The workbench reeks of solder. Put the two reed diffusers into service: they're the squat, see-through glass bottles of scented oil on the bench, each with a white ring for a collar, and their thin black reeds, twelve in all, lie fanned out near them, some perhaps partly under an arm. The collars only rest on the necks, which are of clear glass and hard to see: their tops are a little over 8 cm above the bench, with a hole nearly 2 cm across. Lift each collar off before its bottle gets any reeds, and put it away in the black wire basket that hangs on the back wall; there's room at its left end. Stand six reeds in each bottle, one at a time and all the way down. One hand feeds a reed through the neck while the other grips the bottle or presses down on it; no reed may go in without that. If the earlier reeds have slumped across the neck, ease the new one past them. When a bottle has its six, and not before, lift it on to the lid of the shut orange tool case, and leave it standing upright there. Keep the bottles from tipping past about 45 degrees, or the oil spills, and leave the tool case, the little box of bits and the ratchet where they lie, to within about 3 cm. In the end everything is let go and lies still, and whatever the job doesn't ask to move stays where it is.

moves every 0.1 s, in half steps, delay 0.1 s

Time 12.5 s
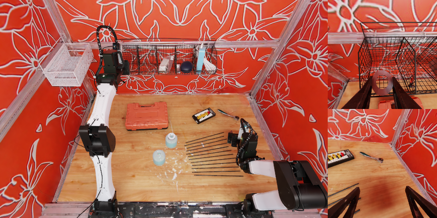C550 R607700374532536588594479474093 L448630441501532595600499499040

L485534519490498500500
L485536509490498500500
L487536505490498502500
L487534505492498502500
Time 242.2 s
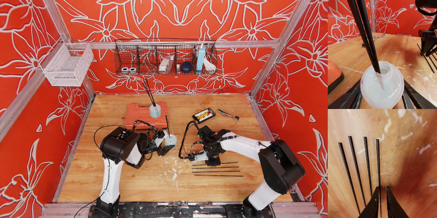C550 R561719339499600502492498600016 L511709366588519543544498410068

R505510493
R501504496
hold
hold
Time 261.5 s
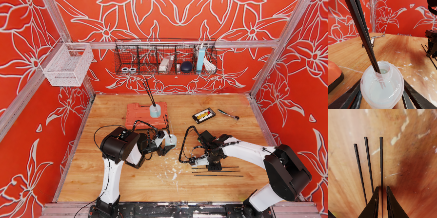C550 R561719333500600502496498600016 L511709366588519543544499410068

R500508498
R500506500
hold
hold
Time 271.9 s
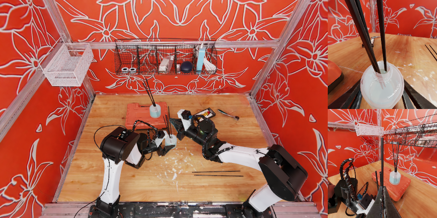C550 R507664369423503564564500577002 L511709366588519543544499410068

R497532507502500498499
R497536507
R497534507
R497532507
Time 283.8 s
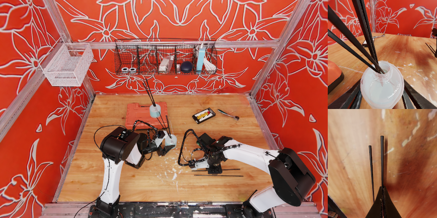C550 R560713329501600502496498600002 L511709366588519543544499410068

R480378514507512527499
R473388516509516537499
R467392521508518541499
R462394522511518545499
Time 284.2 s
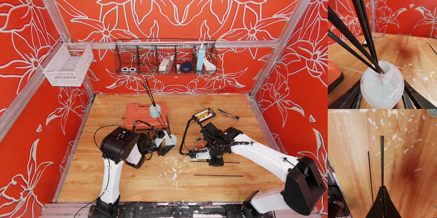C550 R556698334487599509502492600002 L511709366588519543544499410068

R458390525512518549499
R456392525512518551499
R455390529515518554499
R451392532517518554499
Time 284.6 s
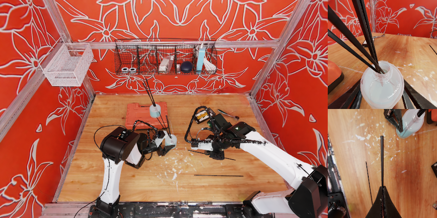C550 R551687337470594515512489599002 L511709366588519543544499410068

R450390534519518555499
R447390539522518557499
R445390542522518559499
R443392544524518560499
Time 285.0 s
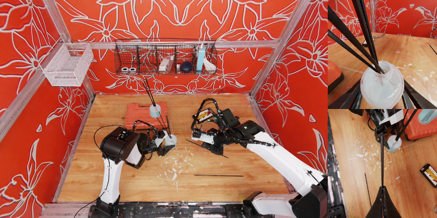C550 R546678342452585523523487596002 L511709366588519543544499410068

R442394544524518560499
R442402544524520560499
R441410542522520561499
R439414543524520560499
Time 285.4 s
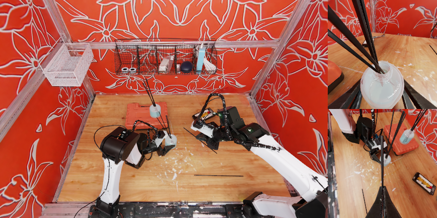C550 R537669349435567536537486592002 L511709366588519543544499410068

R436412545527518562499
R431410542529518564499
R431408544529518566499
R433408544531520565499
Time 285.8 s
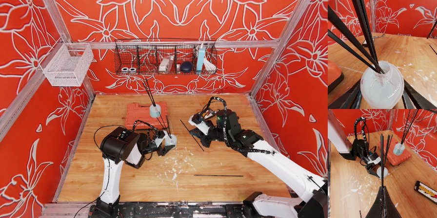C550 R530667353427552545547490588002 L511709366588519543544499410068

R438408547531522565499
R438414549531524565499
R442420548531524565499
R450424547529522553499
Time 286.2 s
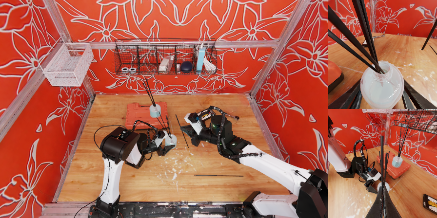C550 R519665358421530553555495584002 L511709366588519543544499410068

R462426544525518544499
R471424538523514536499
R478432531520512531499
R480436522517508525499
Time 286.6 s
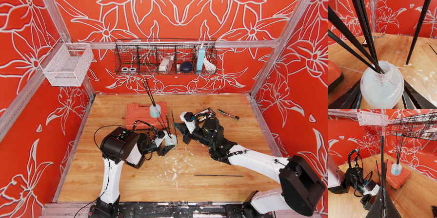C550 R512666364422516560560498580002 L511709366588519543544499410068

R481438518515506524499
R483438518514506522499
R483438518514506522499
R483442518514506520499
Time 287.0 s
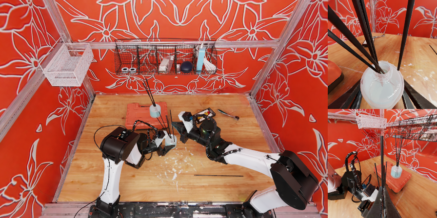C550 R509666366422512561561499579002 L511709366588519543544499410068

R483444516514506518499
R488446513511506516499
R492448510509504515499
R494448509509504515499
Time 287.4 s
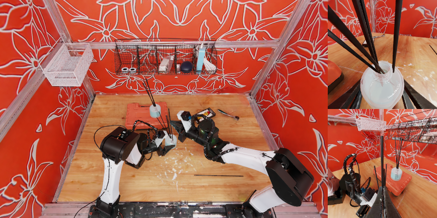C550 R508666367422510562562499578002 L511709366588519543544499410068

R493446507509504515499
R493448507511504514499
R493446507511504514499
R493448507511504514499
R497450505511502512499
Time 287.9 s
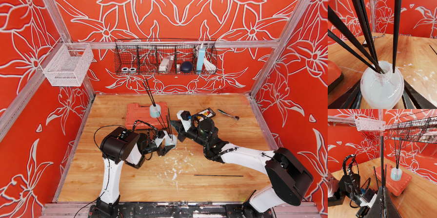C550 R507665367422510562563500578002 L511709366588519543544499410068

R501460506510502510499
R505480505507502505499
R507498503
R504512499
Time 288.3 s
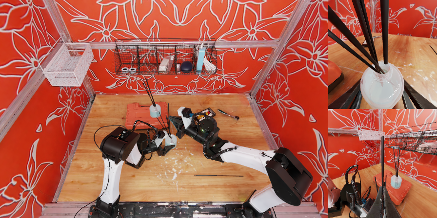C550 R506658368422500563563500578002 L511709366588519543544499410068

R504516497495500495499
R501516496495500495499
R502516498495500495499
R504514497497500495499
R504512497
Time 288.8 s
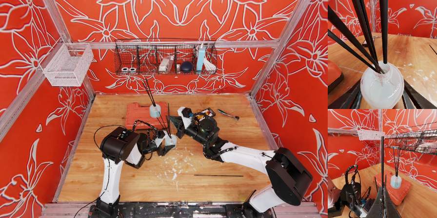C550 R506658368423501563563500577002 L511709366588519543544499410068

R502508498
R501504496
R501502496
hold
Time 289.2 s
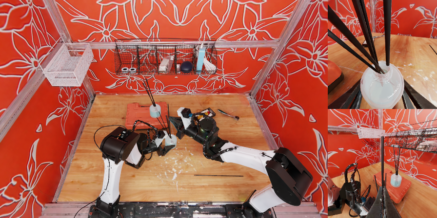C550 R506659368423503563563499578002 L511709366588519543544499410068

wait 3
R501504504
R502508508
R502512508
R502514508
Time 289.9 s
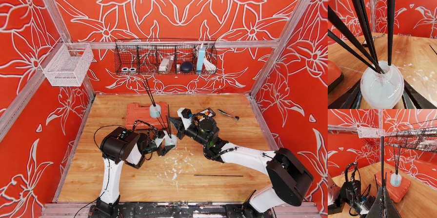C550 R507660367423503563563499577002 L511709366588519543544499410068

R499516506
R497520507
R495524505
R495522505
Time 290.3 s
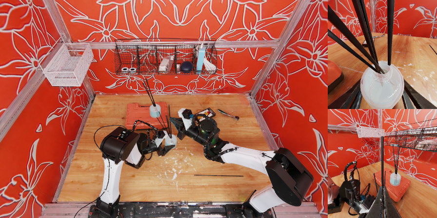C550 R507661368423503564564499577002 L511709366588519543544499410068

R493524505
R491524504
R491524504
R488530502
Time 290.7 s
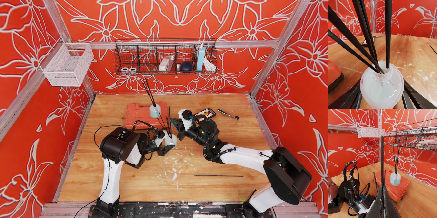C550 R507662368423502564564499577002 L511709366588519543544499410068

R488532502
R490528502
R490526500
R489524496502498500499
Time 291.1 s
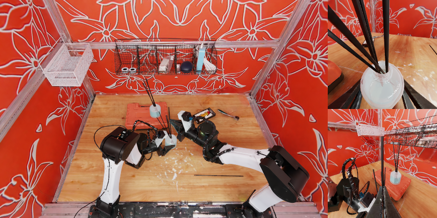C550 R507665368423502564564499577002 L511709366588519543544499410068

R487528494504498497499
R486532493505498497499
R486532493505498497499
R488530492505500497499
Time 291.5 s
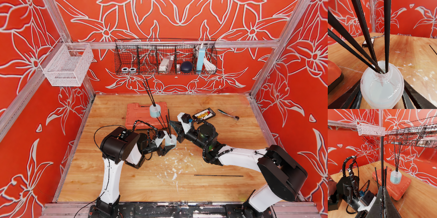C550 R507666367423502563563497577002 L511709366588519543544499410068

R489528496
R489530498
R490534502
R492540502
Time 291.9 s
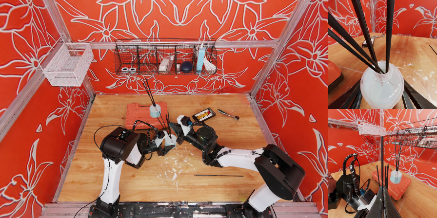C550 R507668366423500564564495577002 L511709366588519543544499410068

R492546502
R493550504497498495499
R493556504495498495499
R493562504493498493499
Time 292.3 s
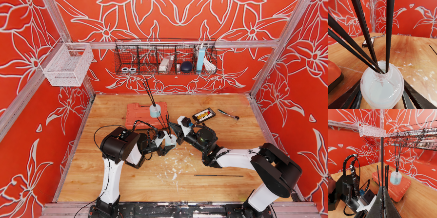C550 R507668366423496564564494577002 L511709366588519543544499410068

R495564503492498491499
R495568503490498490499
R494554501493498493499
R494544499495498497499
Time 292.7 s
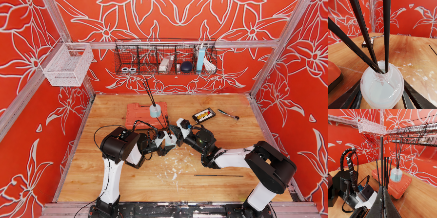C550 R506673366423499564564494577002 L511709366589519542543499410068

R496544501
R496542501
R496534501 L498502502
R496524501 L496502503
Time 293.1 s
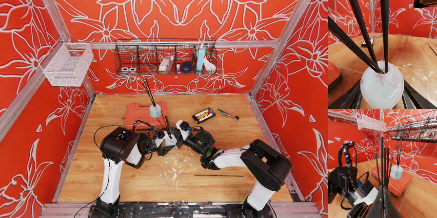C550 R507678366423501564564493577002 L511709366589519542543499410068

R496518501 L496502503
R494516499 L496502503
R494516499 L498502502
R494516501 L498502502
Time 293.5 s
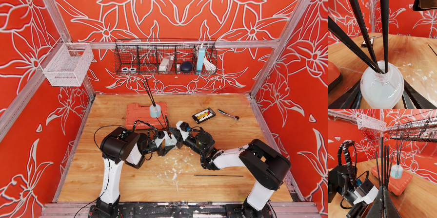C550 R507678366423501564564493577002 L511709366589519542543499410068

R496514501 L496502503
R498506498 L496502503
L496502503
L496502503
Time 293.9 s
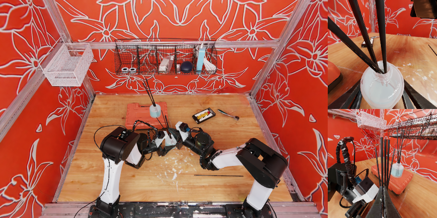C550 R506680367423501564564493577002 L511709366589519542543499410068

L496502503
L498502502
L498502502
L496502503
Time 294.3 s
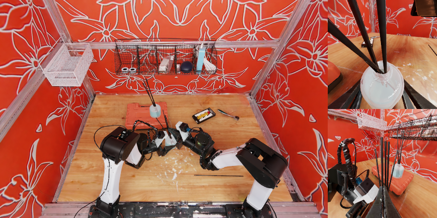C550 R506680366423501563563494577002 L511709366589519542543499410068

L496502503
L498502502
R500502500500500500515 L498502502
R500502500500500500515 L496502503
R500502500500500500511 L496502503
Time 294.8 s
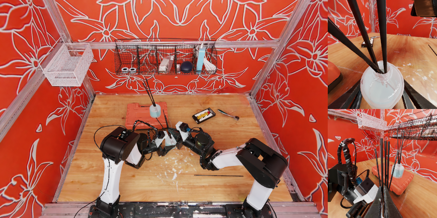C550 R506680366423501563563494577010 L511709366589519542543499410068

L498502502
L498502502
L496502503
R523498483500500498500 L496502503
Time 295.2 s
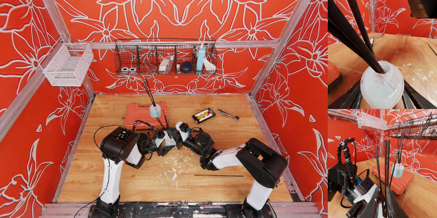C550 R506680366423501563563494577016 L511709366589519542543499410068

R546496464 L498502502
R546492462499500496500 L498502502
R549478462500496490500 L496502503
R555486460496492478500 L496502503
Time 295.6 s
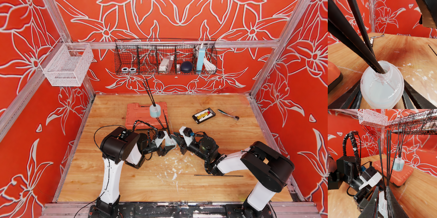C550 R512682360422505562562495578016 L511709366589519542543499410068

R552504463493492475500 L498502502
R546526462489488464500 L498502502
R539548462483484454500 L496502503
R546562456479484445500 L496502503
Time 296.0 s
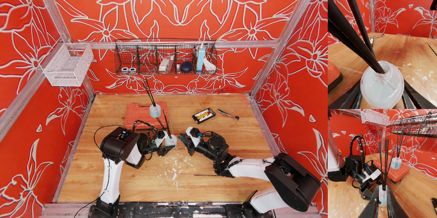C550 R519680356421513560559491580016 L511709366589519542543499410068

R549562451477482443500 L496502503
R547562450476480442500 L498502502
R549558451477480443500 L498502502
R551552449477480443500 L496502503
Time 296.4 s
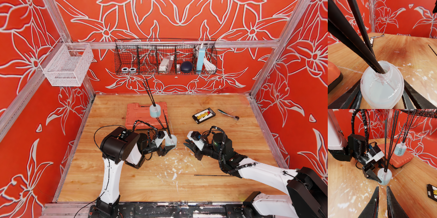C550 R528688350424540551550485585016 L511709366589519542543499410068

R555550446477478443500 L496502503
R556546444478478443500 L496502503
R558544442479478445500 L496502503
R559542439479478445500 L498502502
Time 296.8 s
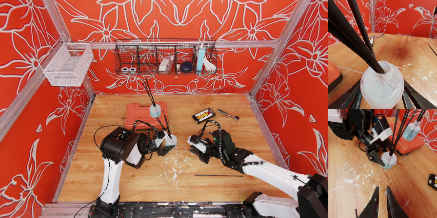C550 R535695344433563540538484591016 L511709366589519542543499410068

R564538444479480445500 L498502502
R567536448481480445500 L496502503
R569538448478482443500 L496502503
R571542445478482441500 L496502503
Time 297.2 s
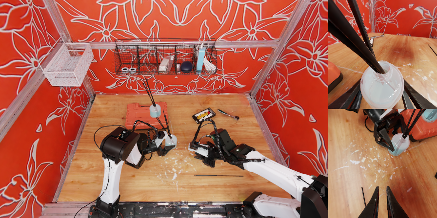C550 R542699338445578529528484595016 L511709366589519542543499410068

R573542445478482441500 L496502503
R573538445478480443500 L496502503
R570534443478478443500 L498502502
R570532443478478443500 L496502503
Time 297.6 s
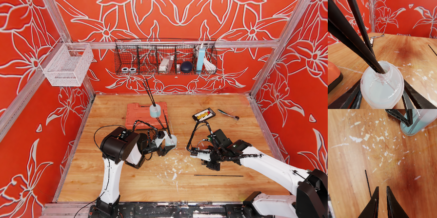C550 R551706333465592518519488598016 L511709366589519542543499410068

R567528446479478447500 L496502503
R555518457484484458500 L498502502
R546518464487486466500 L496502503
R535516473491488473500 L496502503
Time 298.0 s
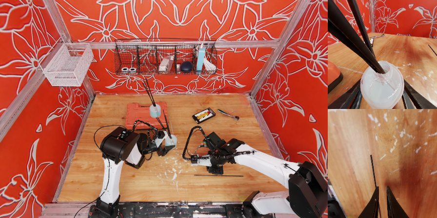C550 R558711327486599508509493599016 L511709366589519542543499410068

R532518475491490477500 L496502503
R529518474490490482500 L498502502
R529518472491490484500 L498502502
R526518475491490484500 L496502503
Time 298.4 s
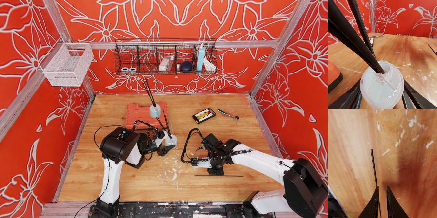C550 R560714326492599506507495600016 L511709366589519542543499410068

R524518477491490485500 L496502503
R522516477493492485500 L496502503
R522514477493492485500 L498502502
R518508480493492487500 L498502502
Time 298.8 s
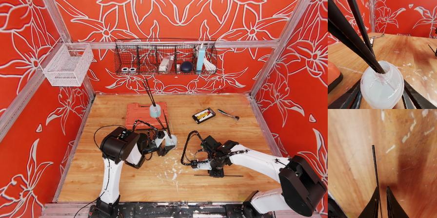C550 R561717325495600504506496600016 L511709366589519542543499410068

R517504482494494489500 L496502503
R517500482494494491500 L496502503
R516498480494494491500 L498502502
R516498480492494491500 L498502502
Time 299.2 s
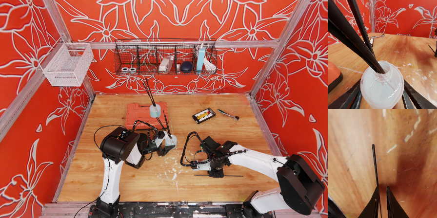C550 R561718325496600505505496600016 L511709366589519542543499410068

R516498480492494491500 L496502503
R516498480492494491500 L496502503
R515498483495496493500 L496502503
R510498488497496496500 L498502502
R505498495 L498502502
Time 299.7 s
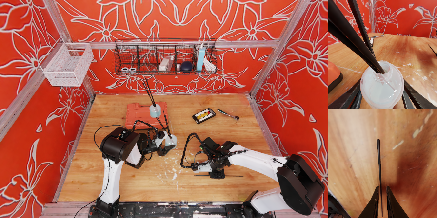C550 R563718323500600502503498600016 L511709366589519542543499410068

R502498498 L496502503
L496502503
L498502502
L498502502
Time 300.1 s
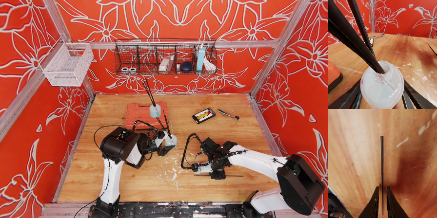C550 R564717323500600501502499600016 L511709366589519542543499410068

L496502503
L496502503
R498506500 L498502502
R498512500 L496502503
R498516502 L496502503
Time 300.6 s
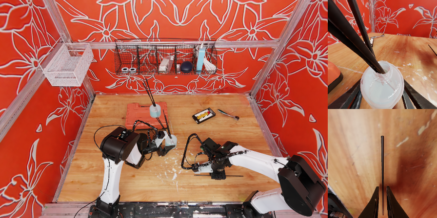C550 R564718322500600501502499600016 L511709366589519542543499410068

R495518505 L498502502
R493514507 L496502503
R491510508 L496502503
R491508508 L496502503
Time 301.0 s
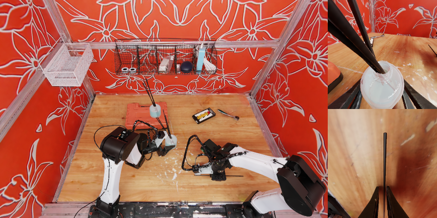C550 R564719322500600502502498600016 L511709366589519542543499410068

R493508507 L496502503
R495508505 L498502502
R495508505 L498502502
R497506505 L496502503
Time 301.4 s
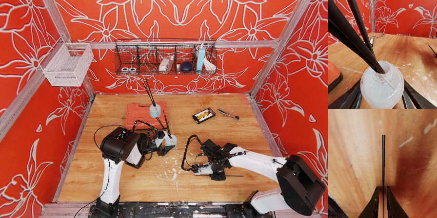C550 R564720322500600502502498600016 L511709366589519542543499410068

R498504502 L496502503
R498502502 L496502503
R498502502498500500484 L496502503
R496502503498500500484 L498502502
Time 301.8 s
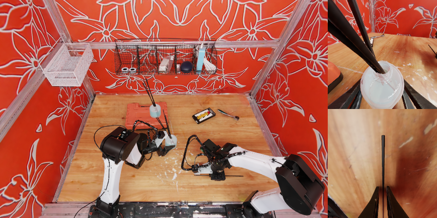C550 R564720323500600502502498600010 L511709366589519542543499410068

L496502503
L496502503
L496502503
L498502502
L498502502
L496502503
R500482498497500495499 L496502503
R500462498498500490499 L498502502
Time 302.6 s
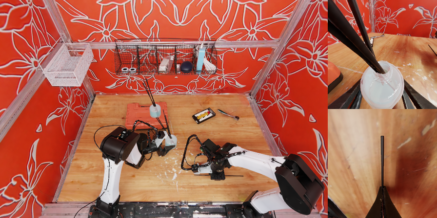C550 R564720323500600502502498600002 L511709366589519542543499410068

R500424498499502494499 L496502503
R502392500500502498499 L496502503
R492380512505510515499 L496502503
R480380520508514529499 L496502503
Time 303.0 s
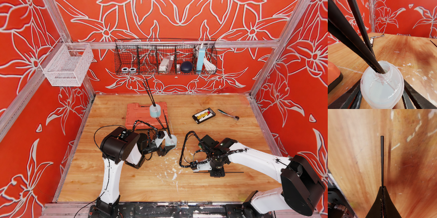C550 R561707325499600505500495600002 L511709366589519542543499410068

R470388524508518539499 L496502503
R465394527509518545499 L498502502
R457394531510518551499 L498502502
R453392532513518555499 L496502503
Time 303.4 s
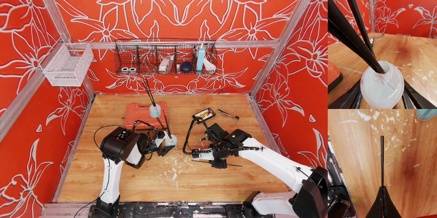C550 R556693331481597512509489599002 L511709366589519542543499410068

R452390534513518556499 L496502503
R449390539516518558499 L496502503
R445392543518518560499 L496502503
R442392548520518561499 L496502503
